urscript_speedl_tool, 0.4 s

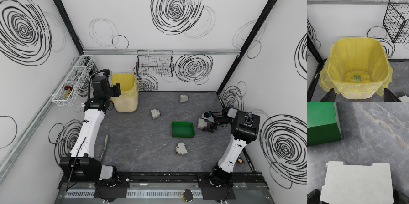R 399 868 507, -68 70 20, 27 -1 96, 90. L -237 513 565, 1 37 93, 100 0 -1, 59. Camera 888, 0 76 65, 100 0 0

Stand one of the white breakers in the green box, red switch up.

speedl(in_tool([0.001, 0.000, 0.001, 0.00, 0.00, 0.00]), a=5) # right
rq_move(170) # right
speedl(in_tool([0.000, 0.000, 0.000, 0.00, 0.00, 0.00]), a=5) # left
rq_move(96) # left
